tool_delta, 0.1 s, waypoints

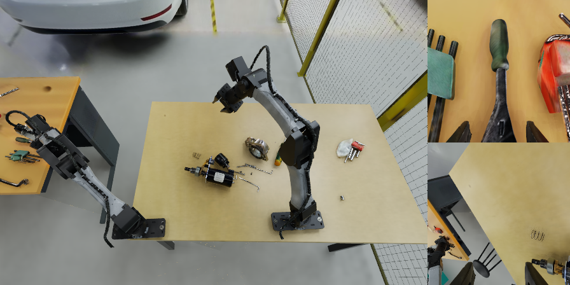R 26 719 608, -52 82 22, 67 56 -48, 46. L -816 935 554, -75 64 17, 23 1 97, 50. Camera 957, 1 86 52, 100 -1 0

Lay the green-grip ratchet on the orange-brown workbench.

R500500500499500501501 L510499441500496501501
